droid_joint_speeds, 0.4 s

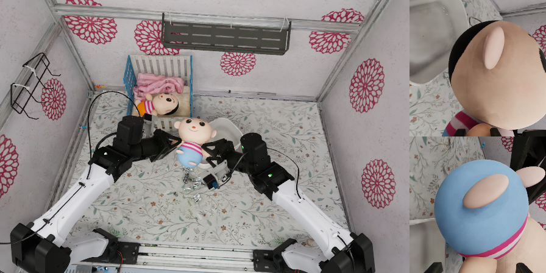R joints 34 73 58 -14 -26 -95, 280 -22 256, 41 81 -42, 32 31 90, 56. L joints -23 73 63 -25 28 -63, 312 80 263, 49 -71 -50, 13 -51 85, 19. Camera -95 -17 975, 52 1 -85, 5 -100 2

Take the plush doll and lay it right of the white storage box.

[0.03, 0.06, 0.01, 0.06, 0.03, 0.02, 0.45, 0.00, 0.00, 0.00, 0.00, 0.00, 0.00, 1.00]
